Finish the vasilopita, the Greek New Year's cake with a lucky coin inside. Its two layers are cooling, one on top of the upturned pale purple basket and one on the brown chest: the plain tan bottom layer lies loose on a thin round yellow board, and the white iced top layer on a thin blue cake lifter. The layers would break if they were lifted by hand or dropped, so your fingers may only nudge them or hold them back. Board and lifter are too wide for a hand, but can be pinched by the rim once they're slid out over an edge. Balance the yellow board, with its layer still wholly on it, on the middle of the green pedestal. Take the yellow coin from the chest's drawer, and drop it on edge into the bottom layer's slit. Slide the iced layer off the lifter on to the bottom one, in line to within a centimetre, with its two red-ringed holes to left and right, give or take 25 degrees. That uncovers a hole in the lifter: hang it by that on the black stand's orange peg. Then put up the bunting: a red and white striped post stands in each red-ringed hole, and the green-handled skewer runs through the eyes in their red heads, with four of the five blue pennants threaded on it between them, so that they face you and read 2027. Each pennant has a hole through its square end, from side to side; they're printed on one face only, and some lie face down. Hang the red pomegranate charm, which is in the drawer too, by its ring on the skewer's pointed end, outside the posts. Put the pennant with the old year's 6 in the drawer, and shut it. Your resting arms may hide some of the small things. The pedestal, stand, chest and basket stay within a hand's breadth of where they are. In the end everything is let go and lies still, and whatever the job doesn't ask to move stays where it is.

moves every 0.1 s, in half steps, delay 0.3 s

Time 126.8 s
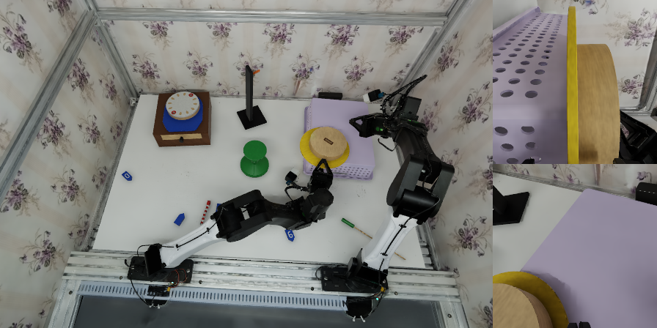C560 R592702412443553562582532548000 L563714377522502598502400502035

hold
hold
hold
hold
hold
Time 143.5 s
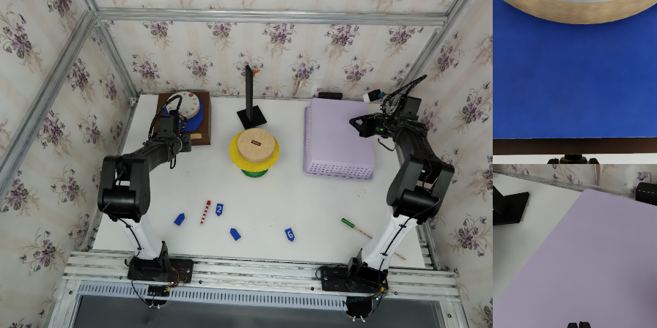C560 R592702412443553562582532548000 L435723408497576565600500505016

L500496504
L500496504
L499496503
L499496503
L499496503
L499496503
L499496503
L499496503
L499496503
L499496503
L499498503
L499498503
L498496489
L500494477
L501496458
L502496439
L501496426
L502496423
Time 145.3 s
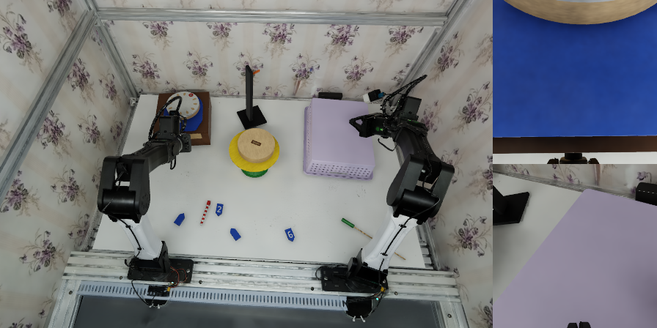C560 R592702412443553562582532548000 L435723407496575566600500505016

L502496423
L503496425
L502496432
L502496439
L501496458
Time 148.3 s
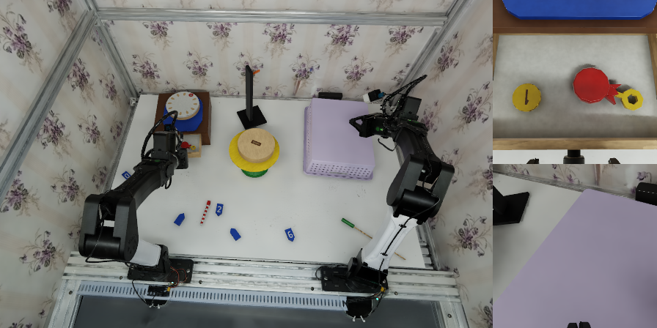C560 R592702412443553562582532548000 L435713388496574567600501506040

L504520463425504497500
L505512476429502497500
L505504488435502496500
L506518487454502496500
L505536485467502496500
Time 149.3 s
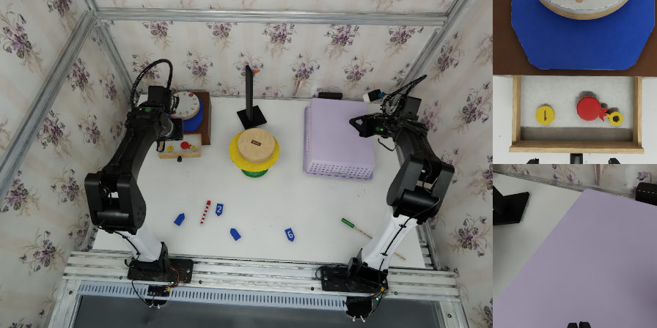C560 R592702412443553562582532548000 L434697396495589546600502507040

L508554477476502498500
L506548478478502499500
L504532484485502497500
L505514488492502498500
L503504494
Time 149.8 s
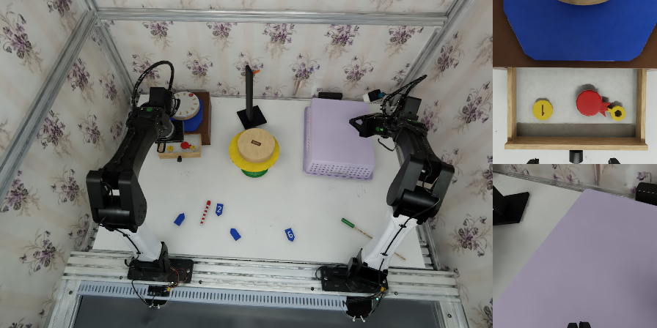C560 R592702412443553562582532548000 L434701394496591541600502506040

hold
hold
hold
hold
L499506498495530507500
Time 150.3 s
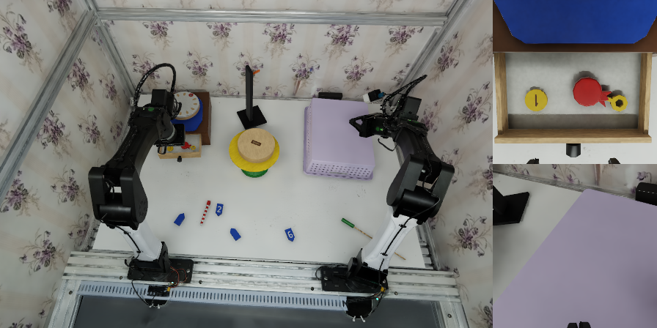C560 R592702412443553562582532548000 L435703393497593536600501506040

L499512494488560511500
L491518496484588516500
L486518499480604518500
L481514504482612517500
L483512503480614518500
L482512501479614516500
L481512499477614516500
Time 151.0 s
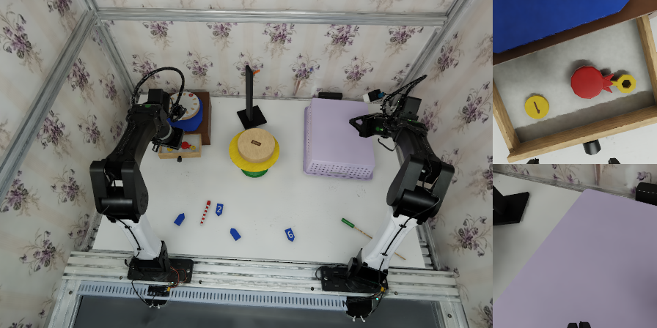C560 R592702412443553562582532548000 L433708392503597525592507462040

L480514498477612516500
L479514496477610516500
L479514496477602516500
L477512500478596515500
L480512505485574513500
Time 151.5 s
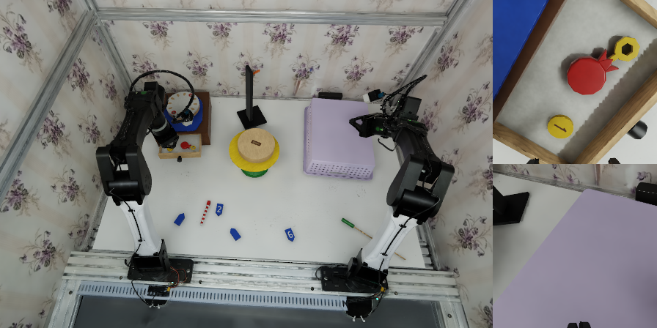C560 R592702412443553562582532548000 L429711395506599512555507417040

L482512505490554510500
L488520502494532506500
L491528505498516504500
L495536503499508503500
L496546500
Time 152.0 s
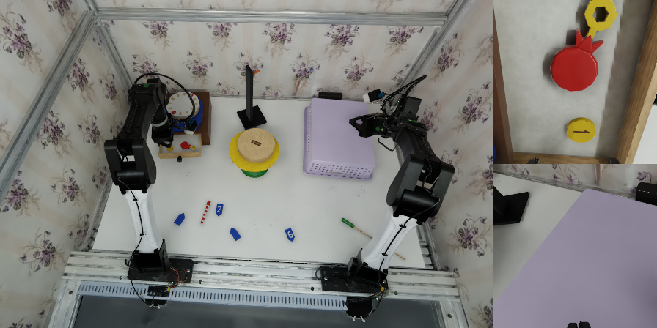C560 R592702412443553562582532548000 L426714398502600503510503401040

L495548496
L497542495496502500500
L496528493
L496516493
L497512490
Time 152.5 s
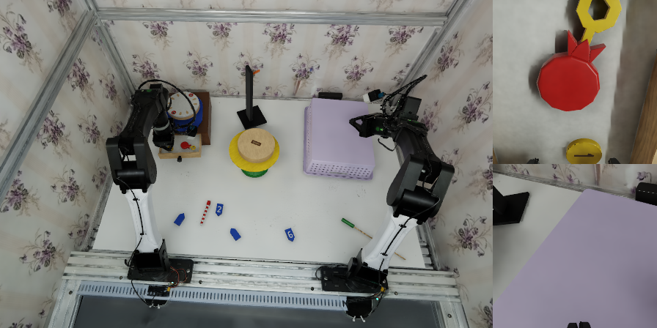C560 R592702412443553562582532548000 L426721398501600502506502400040

L498506492
L498506492
L498506492
L498506492
L498504492
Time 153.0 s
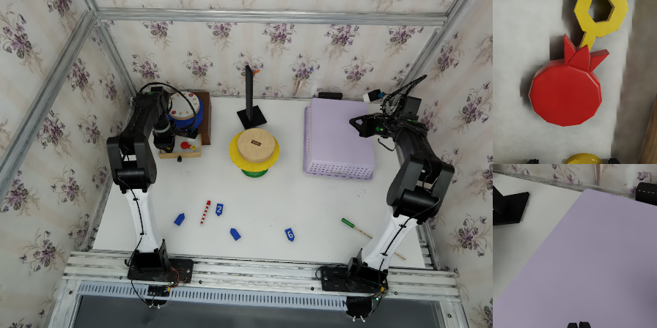C560 R592702412443553562582532548000 L426723398501600502506502400040

L498504492
L498504492
L498504492
L498504492
L497504495
L497504495
L497504495
L497504495
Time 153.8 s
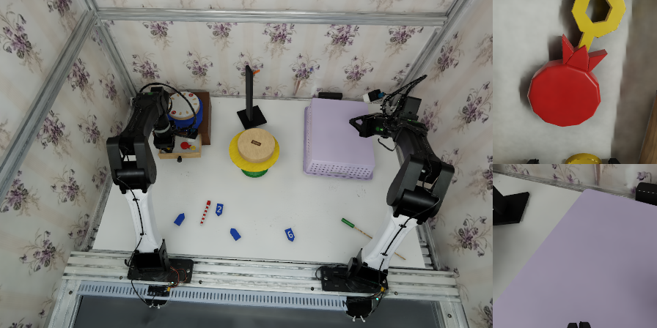C560 R592702412443553562582532548000 L426723397501600502505502400040

L497504495
L497504495
L497504495
L498504497
L498504497
L499504498
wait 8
L500504500498500501495
L500504500498500501495
L500504500498500501490
L500502500498500501490
L500504500498500501490
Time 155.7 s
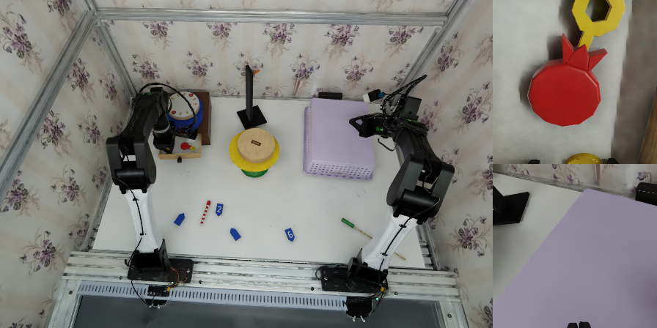C560 R592702412443553562582532548000 L426723397502600501505501400037

L503502501497500499490
L503502501497500499490
L502502499499500498490
L503502498500500500495
L503504498500500500495
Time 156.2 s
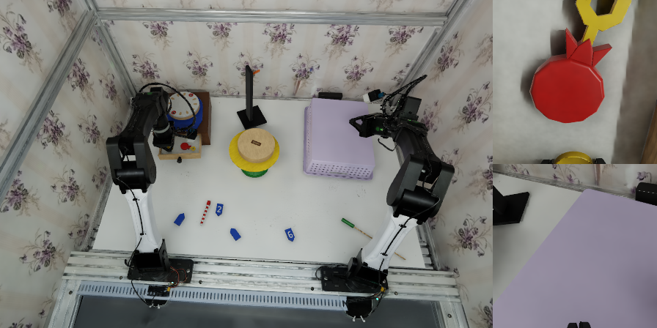C560 R592702412443553562582532548000 L425723397501600501505501400023

L502502499500500500495
L502502499500500500505
L503502498
L502502499
hold
L502502499
L502502499
L502502499
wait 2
L502502499
hold
L503504498
L504474486495500499500
L504448475490500499500
L507428484494498497500
L510408501504496495500
L529404530525484488500
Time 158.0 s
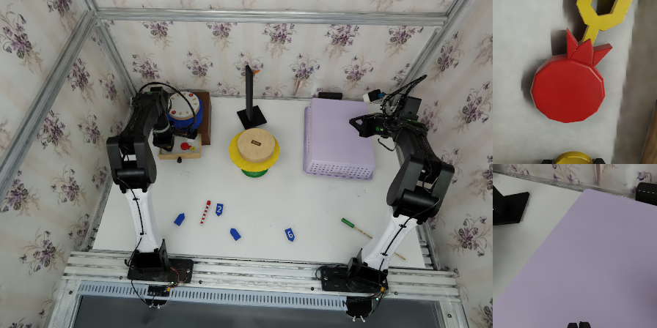C560 R592702412443553562582532548000 L425723396501600499505499400023

L549412541536474479500
L594414536548458459500
L634394536565444444500
L664368528575434434500
L679348536586428428500
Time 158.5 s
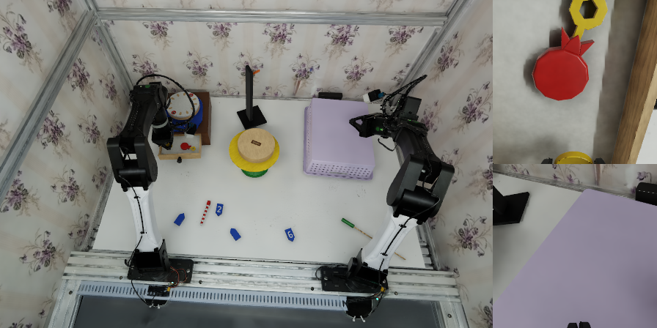C560 R592702412443553562582532548000 L427718395504600496513495401023

L678344537586426425500
L671350533584424422500
L661352532582428421500
L655350529580430422500
L637344530579432425500
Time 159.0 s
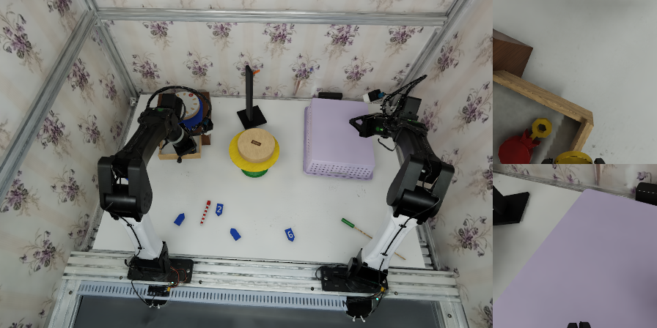C560 R592702412443553562582532548000 L454710388526593527551511415023

L624340531578432427500
L619338522577434426500
L620338512576434424500
L611352505567450432500
L598364506557464439500
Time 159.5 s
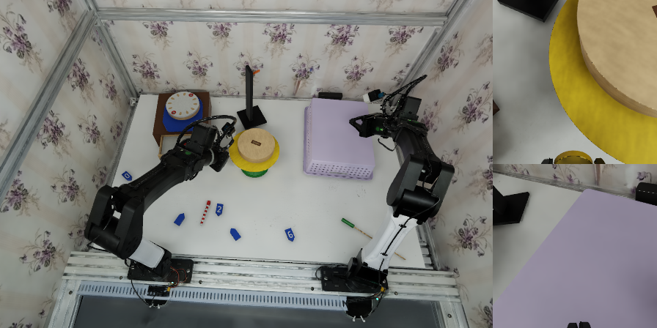C560 R592702412443553562582532548000 L481705382533572561580512442023

L570392526544478452500
L550422538530488464500
L531428533524494473500
L523424524521496476500
L521406520524498473500
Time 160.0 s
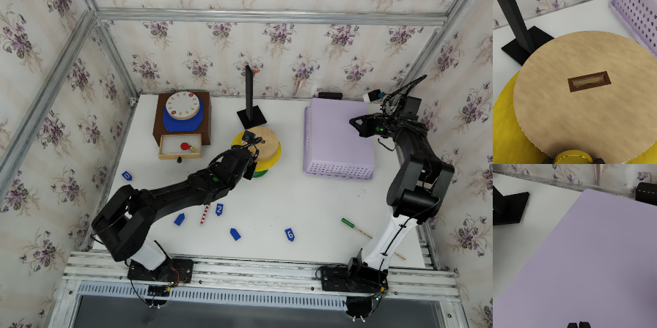C560 R592702412443553562582532548000 L501700379531550581592507461023

L521398520525498472500
L521398520525498472500
L521398520525498472500
L521400520525498474500
L521400520525498474500
L520402519525498474500
L518412515521498476500
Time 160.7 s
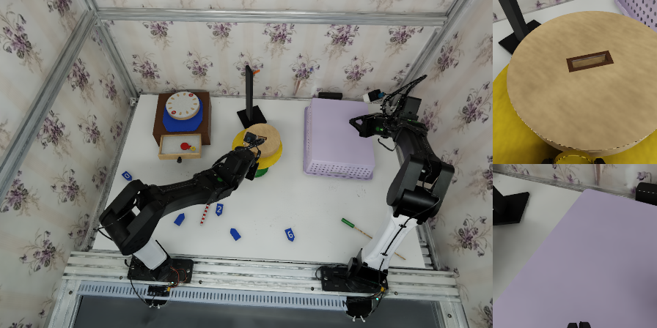C560 R592702412443553562582532548000 L501703380530551581592507461023

L512434509517500481500
L507464505510500490500
L504494500
L501508497
L501512497
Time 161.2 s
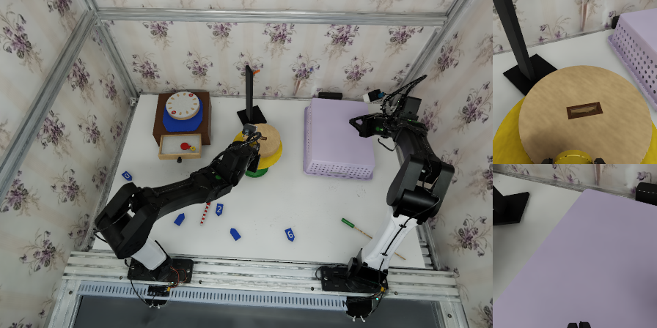C560 R592702412443553562582532548000 L504691383534539586593501463023

L498512497
L498512497
L501512497
L499512498
L499512498
L499512498
L499512498
R471500505500496493500 L499512498
R444500511504492486500 L499510498
R398500515505484481500 L499510498
R362496517508478477500 L497510499
R345494515508476474500 L499510498
R348490513510476473500 L499508498
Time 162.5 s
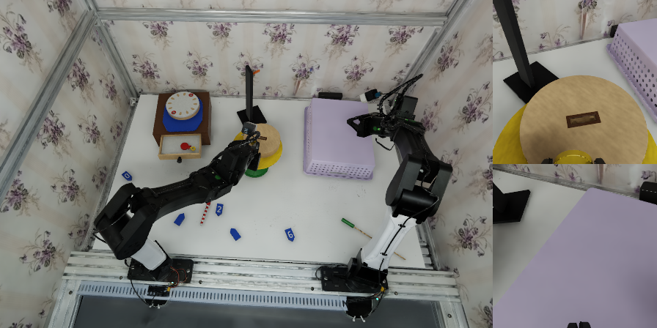C560 R588702413443555561582530549000 L504689383534537586593500463023

R357486515512476472500 L500506500
R361480522514476471500 L500504500
R359488523512476472500
R359508519506476474500
R378516517503480477500
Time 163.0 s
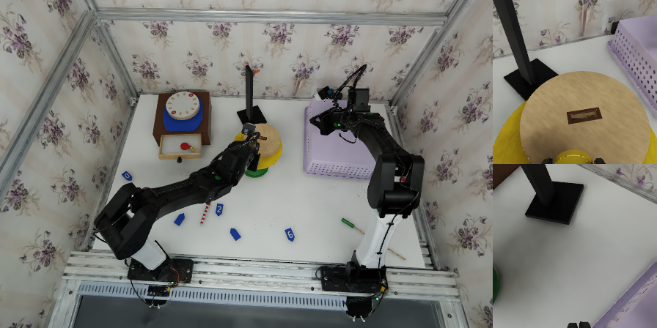C560 R553701414438561550572518567000 L503691383534538586593501463023

R400514518505484481500
R438520512506490487500
R466530508507496492500
R488542502506500494500
R494550501504502495500
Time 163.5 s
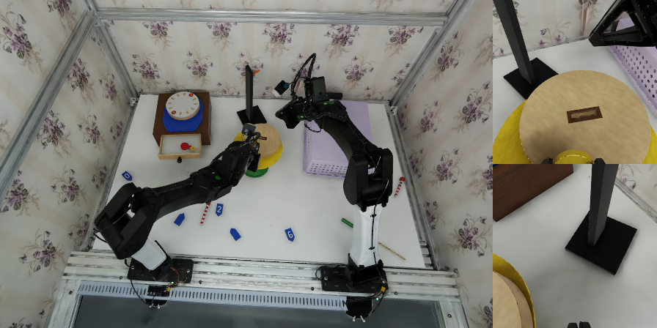C560 R522698418436564543559505580000 L503691383534538586593501463023

R495544496
R491524496502502496500
R484508493
R481496490506500499500
R484496488
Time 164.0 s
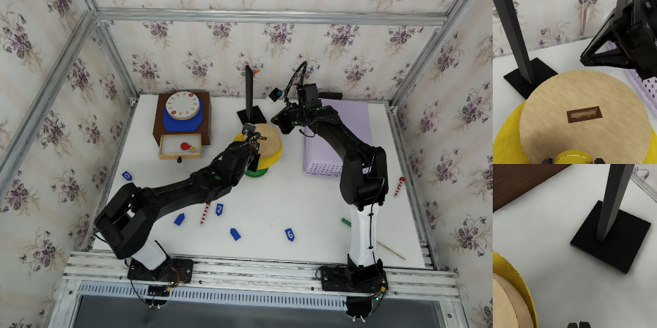C560 R521706416438566542560505580000 L503691383534538586593501463023

R486488487
R488476491507504500500
R485470490509502499500
R481470488509502499500
R480472486507502500500
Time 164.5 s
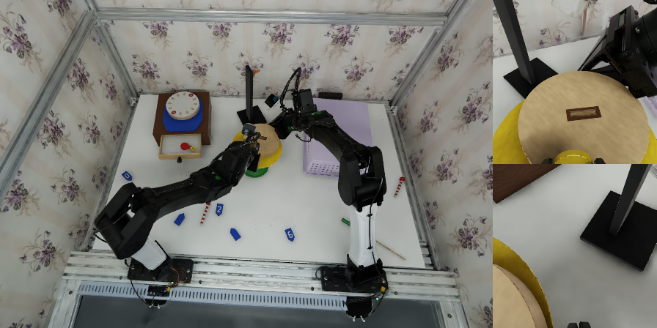C560 R519711414439568541559505580000 L503691383534538586593501463023

R482476485507502500500
R485474486505502501500
R485476486505500501500
R483476482
R487476485
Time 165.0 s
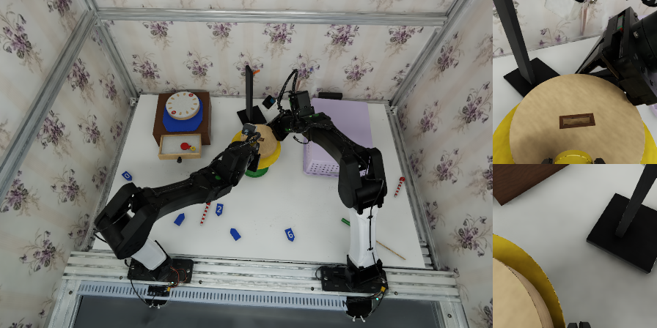C560 R517710412439567542559504580000 L503691383534538586593501463023

R490476487
R493476492
R495476496
R495476496
R495476496
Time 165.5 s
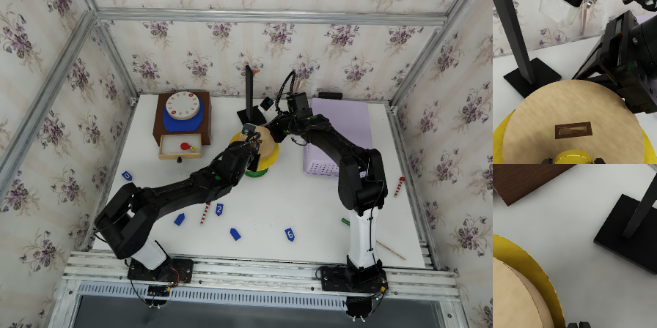C560 R515710410439567541559504581000 L503691383534538586593501463023

R495478496
R496480498
R498488501
R500496504
R502502503
R504504502
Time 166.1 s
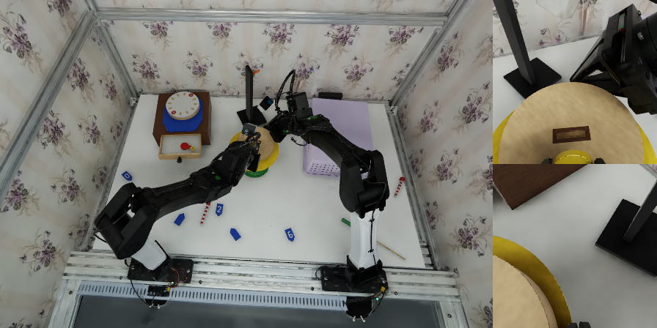C560 R514707409438566542559503581000 L503691383534538586593501463023

R504504502
R504506502
R504504502
R503504501
R501506502
R500506500
R500504500
R506504503 L504502516502496499500
R516506507496498498500 L509508532505490497500
R526492506 L513516543507488496500
R538480506495500499500 L516508548508486493500
R561464497494508497500 L517494550509486492500
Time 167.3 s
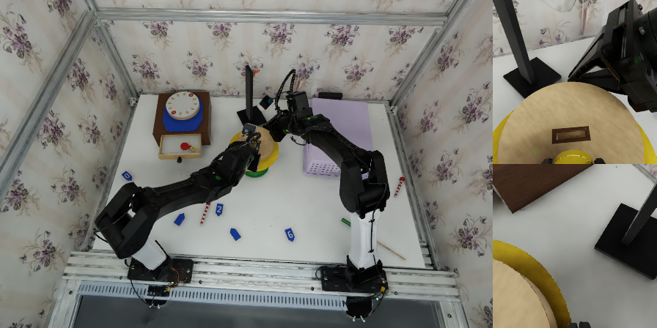C560 R514706409438566543559503581000 L504692383533539586593501463023

R575450487495516496500 L513498548508488493500
R598440453493532492500 L506500531502490496500
R616436424494546490500 L499502519500494500500
R601450419492544491500 L494502510
R581464435493536492500 L493502508
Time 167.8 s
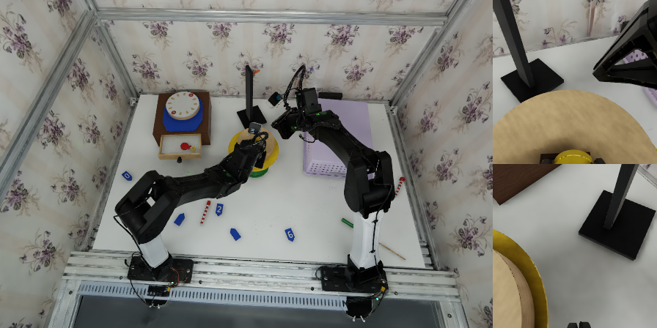C560 R523703410442568545564504577000 L507698390529536589595501468023

R546486467493520495500 L495502507
R525508483492510498500 L495502507
R515516494492504498500 L495502507
R510514494493502500500 L493502508
R510510497495502499500 L495502507
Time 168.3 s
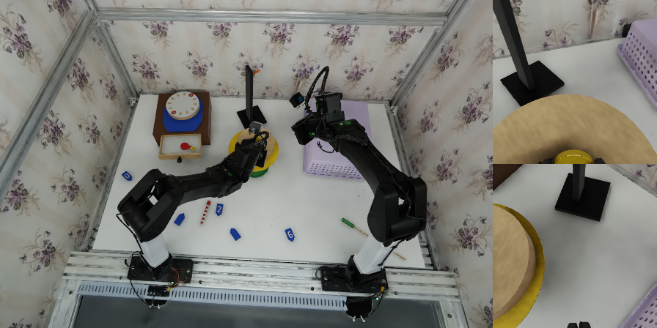C560 R538692398455570555578501563000 L508698391529536589595501469023

R509510495495502499500 L496500505
R509510495495502499500
R507508496 L501494502
R505506497 L501494502
R503504498 L501494502
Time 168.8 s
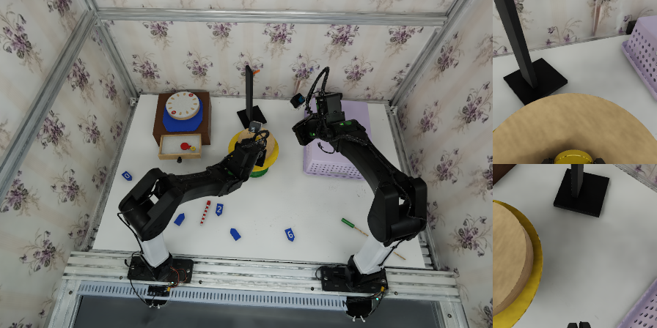C560 R539693397456571555578501562000 L507699392527537589595502470023

L501494502
L501494502
L501494502
L501494502
L501496502
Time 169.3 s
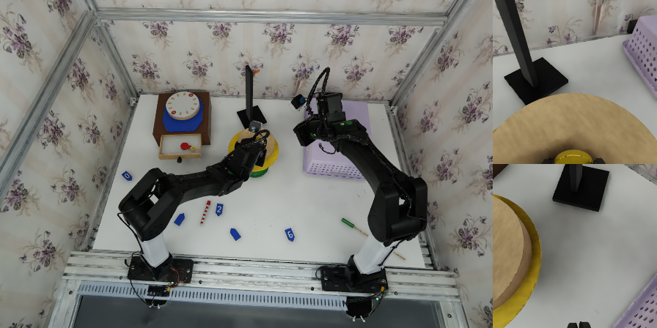C560 R540694396456572554579502562000 L507698392527538589596502471023

L500496500
hold
L501500502
L499504503
L499504503
L499504503
L500506500
L500506500
L502506499
L502506499
L500506500
L499508498
L501508497
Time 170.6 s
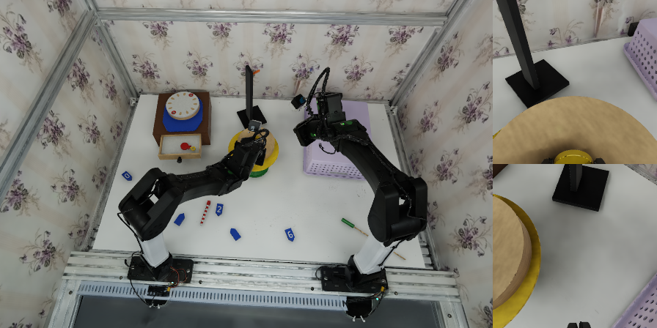C560 R540694396456572554579502562000 L507698392526537589596501471023

L501508497
L500508496
L500508496
L501508497
L501504497
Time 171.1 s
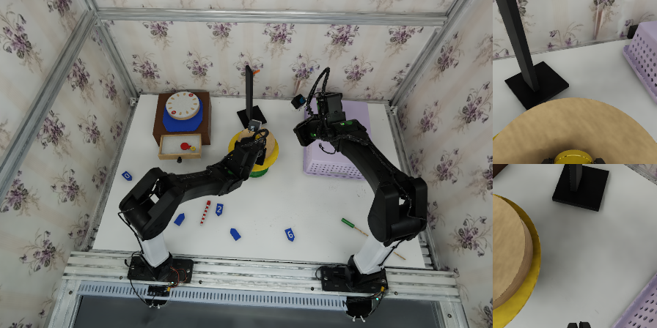C560 R540694396456572554579502562000 L507698393527536589596501471023

hold
hold
R499500503500500500540 L502502499500500500514
R499500503500500500540 L502502499500500500512
R498500501500500500540 L500502500500500500507
R498500501500500500517
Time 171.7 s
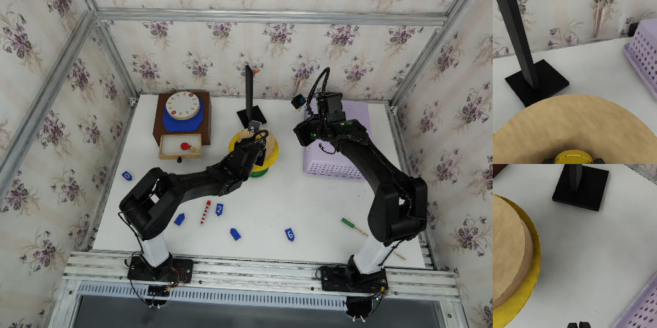C560 R540694396456572554579502562007 L507699393527536589596501471025

R499500503500500500509
hold
hold
hold
L499506498497500502500
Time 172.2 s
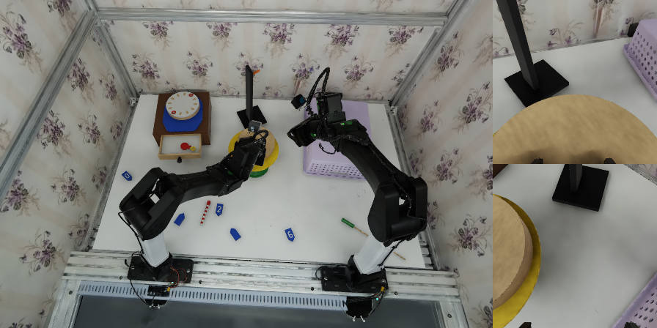C560 R540694396456572553579502562055 L507699393527536589596501471035

R500496500 L497510495
L493492488494500506500
L491474480494500506500
R505498501500506500500 L487456469493500504500
R512500505497512499500 L483440459494500501500
R501496486495532499500 L475440464490498490500
R486492464489552497500 L466448473486498480500
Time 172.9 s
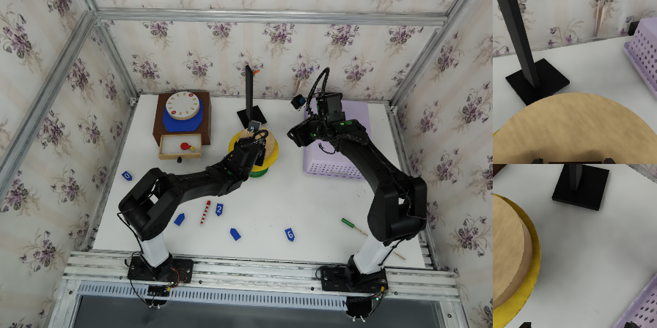C560 R540694397457573553579502561055 L506699392526538589596502471035

R458482427488568495500 L430476490473492469500
R436470392487576494500 L395500502460488463500
R433462375488582491500 L365512510454482460500
R443460376489584488500 L363512507452482456500
R445454388491580489500 L369510501451484454500
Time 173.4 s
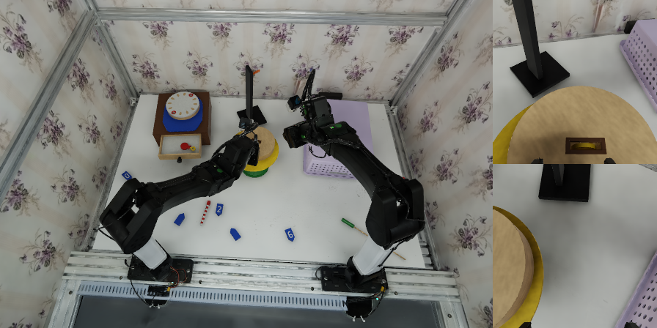C560 R534694392470576558590503542055 L499692388528544585596491473035

R444460398493574488500 L373510499453486453500
R453484421491556489500 L375510500453486453500
R463496440493540488500 L379502502454486452500
R490504467496524489500 L382490508456486451500
R506502487499512491500 L384494511457484453500
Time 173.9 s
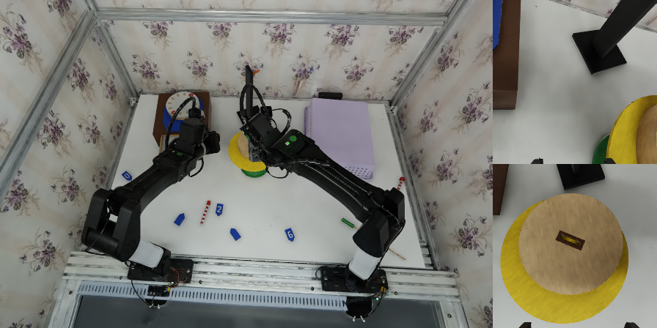C560 R507681368493579561600505505055 L462699394525563573592461502035

R518504495499506491500 L382506508453484453500
R516502496499504491500 L383512505450484453500
R515502494499502491500 L385506508456484456500
R513502495499502491500 L387500512460484458500
R513506495501502490500 L415494509473488469500
